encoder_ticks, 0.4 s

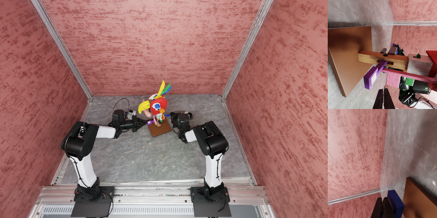R joints 20 115 48 52 -3 91, 481 -117 104, 89 38 -27, -25 -10 -96, 0. L joints -14 111 51 34 49 -70, 403 64 109, 36 -88 -30, 12 -28 95, 0. Camera -124 -60 889, 64 0 -77, 0 -100 0
2276,3356,2594,2637,2017,3086,0,1890,3313,2625,2433,2607,1257,0

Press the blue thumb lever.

2285,3390,2573,2663,2032,3083,0,1890,3313,2625,2433,2607,1257,0
